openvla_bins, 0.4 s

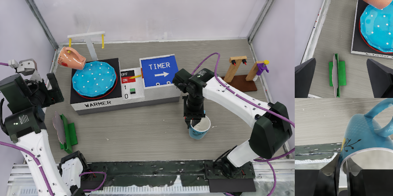R 176 106 868, 4 53 85, 100 6 -8, 7. L -364 -18 762, -22 -46 86, 96 -24 12, 87. Camera 938, -3 -51 -86

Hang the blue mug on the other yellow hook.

129 128 128 128 128 128 0 128 128 128 128 128 128 255
